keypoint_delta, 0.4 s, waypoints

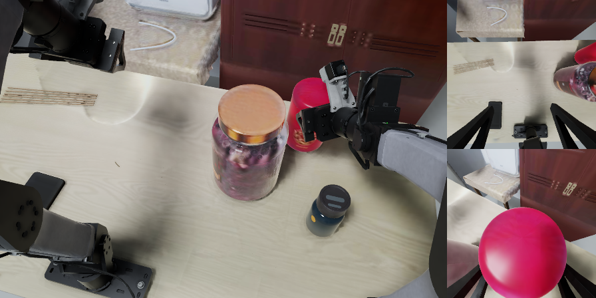R 212 570 503, -25 59 77, 95 0 31, 92. L -216 389 463, 12 88 46, 97 0 -25, 92. Camera 700, 0 82 58, 100 0 0

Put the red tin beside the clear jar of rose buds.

R505505472501504496501505496
